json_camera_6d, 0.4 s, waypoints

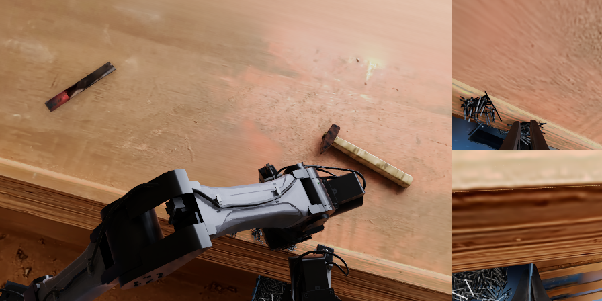R 158 295 889, 11 16 98, 95 26 -15, 3. L 114 160 872, -1 39 92, 93 -33 15, 12. Camera 872, 8 -41 -91
{"right": {"position": [0.158, 0.295, 0.889], "rotation": [0.280, -0.952, 0.124, 0.954, 0.261, -0.151], "gripper": 0.003}, "left": {"position": [0.114, 0.160, 0.872], "rotation": [-0.361, -0.858, 0.366, 0.933, -0.330, 0.147], "gripper": 0.012}}

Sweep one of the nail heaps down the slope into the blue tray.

{"right": {"position": [0.163, 0.298, 0.894], "rotation": [0.227, -0.966, 0.122, 0.973, 0.218, -0.082], "gripper": 0.001}, "left": {"position": [0.113, 0.156, 0.882], "rotation": [-0.359, -0.869, 0.341, 0.933, -0.333, 0.134], "gripper": 0.011}}
